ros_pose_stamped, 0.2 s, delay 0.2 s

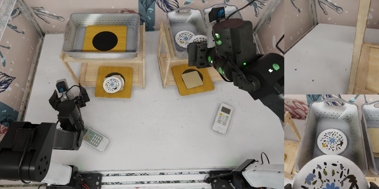R 364 -139 338, 81 12 -57, 15 -99 1, 81. L 354 349 94, 92 34 -21, 34 -94 -5, 93. Camera -23 50 808, 44 -1 -90, -2 -100 0
right_pose: {position: {x: 0.3642, y: -0.1392, z: 0.3377}, orientation: {x: -0.883, y: -0.069, z: -0.464, w: 0.032}}
right_gripper: {position: 0.0812}
left_pose: {position: {x: 0.3538, y: 0.3488, z: 0.0944}, orientation: {x: -0.769, y: -0.117, z: -0.616, w: 0.126}}
left_gripper: {position: 0.0932}

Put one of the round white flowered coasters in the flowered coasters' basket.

right_pose: {position: {x: 0.3920, y: -0.1367, z: 0.3388}, orientation: {x: -0.887, y: -0.059, z: -0.456, w: 0.029}}
right_gripper: {position: 0.0779}
left_pose: {position: {x: 0.3539, y: 0.3488, z: 0.0944}, orientation: {x: -0.768, y: -0.117, z: -0.617, w: 0.126}}
